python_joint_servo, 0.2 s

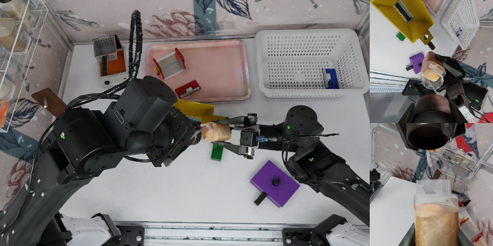R joints 32 68 39 22 -50 -31, 230 -13 295, 14 99 -7, 90 -10 42, 40. L joints -51 84 115 -83 4 -92, 189 43 383, 31 -53 -79, 51 -61 61, 41. Camera -11 7 905, 40 8 -91, 2 -100 -8
right.servo_j([0.566, 1.191, 0.689, 0.386, -0.864, -0.535])
right.gripper.move(0.040)
left.servo_j([-0.898, 1.467, 2.004, -1.445, 0.074, -1.597])
left.gripper.move(0.041)

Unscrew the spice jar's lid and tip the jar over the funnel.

right.servo_j([0.565, 1.166, 0.663, 0.418, -0.840, -0.525])
right.gripper.move(0.000)
left.servo_j([-0.899, 1.467, 1.955, -1.387, 0.074, -1.719])
left.gripper.move(0.000)
